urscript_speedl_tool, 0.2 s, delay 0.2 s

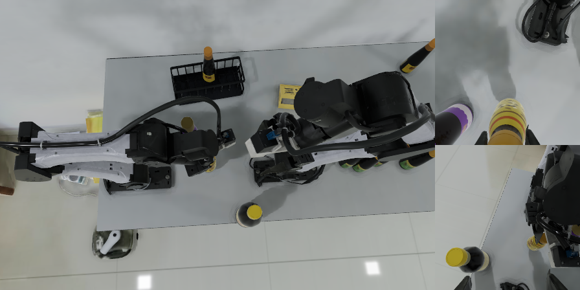R 83 576 142, -70 67 -25, -35 -1 94, 59. L -27 778 200, 43 88 18, 35 2 -94, 29. Camera 939, 0 96 28, 100 0 0

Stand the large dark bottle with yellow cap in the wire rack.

speedl(in_tool([-0.108, -0.115, 0.069, 0.64, -0.22, -0.63]), a=5) # right
rq_move(90) # right
speedl(in_tool([0.152, -0.186, -0.059, 0.18, 0.00, -0.29]), a=5) # left
rq_move(255) # left
